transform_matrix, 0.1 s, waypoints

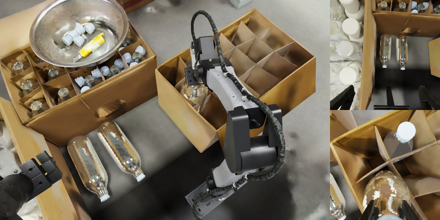R 361 -338 414, 41 -20 -89, -42 -91 2, 39. L 274 215 626, 48 -1 -87, 2 -100 2, 93. Camera 58 6 1127, 33 -22 -92, -56 -83 0
right matrix: 0.811 -0.418 0.411 0.361 -0.365 -0.908 -0.204 -0.338 0.458 0.016 -0.889 0.414; gripper: 0.039
left matrix: 0.875 0.017 0.485 0.274 0.024 -1.000 -0.007 0.215 0.484 0.018 -0.875 0.626; gripper: 0.093

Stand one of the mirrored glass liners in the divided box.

right matrix: 0.812 -0.415 0.410 0.357 -0.366 -0.910 -0.197 -0.336 0.454 0.010 -0.891 0.366; gripper: 0.029
left matrix: 0.874 0.017 0.485 0.274 0.023 -1.000 -0.007 0.215 0.485 0.018 -0.874 0.626
